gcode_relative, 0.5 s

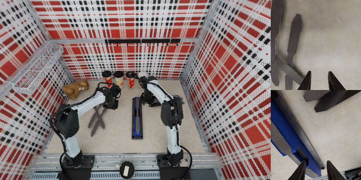R 355 -156 127, -7 -1 -100, -40 -92 4, 37. L 347 111 107, 23 4 -97, -10 -99 -7, 29. Camera -131 -67 883, 64 0 -76, -1 -100 -1

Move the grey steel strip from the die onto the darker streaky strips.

T1 G91 G1 X-28.3 Y48.3 Z-13.0 A-0.2 B0.1 C15.0 S38.1
T2 G91 G1 X14.1 Y70.4 Z-11.1 A-0.1 B0.8 C-3.2 S28.4
